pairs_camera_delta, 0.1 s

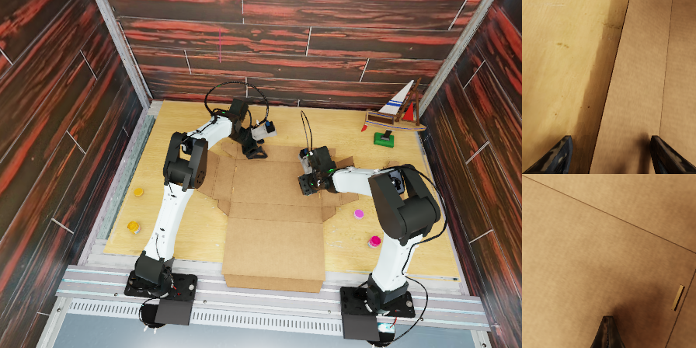R 163 31 1017, -20 7 98, 93 -31 21, 0. L 7 -98 1095, 65 33 69, 16 82 -55, 69. Camera 883, 1 -55 -84

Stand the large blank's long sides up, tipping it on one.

R: position x=+8 y=+27 z=+12 rotation rx=-3.6 ry=+1.0 rz=-0.7 | L: position x=-2 y=+3 z=+2 rotation rx=-0.4 ry=-0.5 rz=-0.5 grip=-1
